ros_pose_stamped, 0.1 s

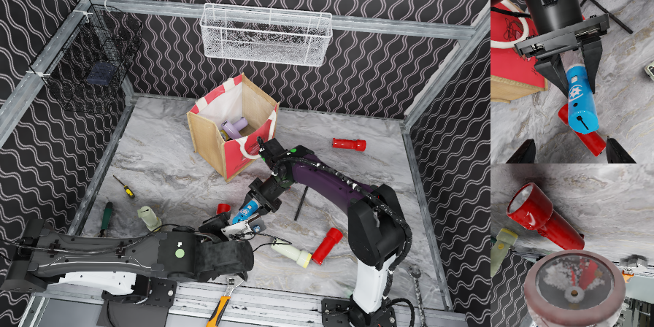R 227 30 118, -41 59 -70, -56 -77 -31, 33. L 154 60 201, 72 -25 -64, -65 -58 -50, 57. Camera -85 20 884, 53 4 -85, 11 -99 2
right_pose: {position: {x: 0.2273, y: 0.0298, z: 0.1181}, orientation: {x: -0.892, y: 0.231, z: 0.296, w: 0.251}}
right_gripper: {position: 0.0334}
left_pose: {position: {x: 0.1539, y: 0.0598, z: 0.2009}, orientation: {x: -0.786, y: 0.453, z: -0.414, w: 0.080}}
left_gripper: {position: 0.0571}

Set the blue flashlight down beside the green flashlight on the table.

right_pose: {position: {x: 0.2273, y: 0.0325, z: 0.1348}, orientation: {x: -0.884, y: 0.227, z: 0.308, w: 0.268}}
right_gripper: {position: 0.0121}
left_pose: {position: {x: 0.1541, y: 0.0599, z: 0.2009}, orientation: {x: -0.786, y: 0.452, z: -0.414, w: 0.080}}
left_gripper: {position: 0.0582}
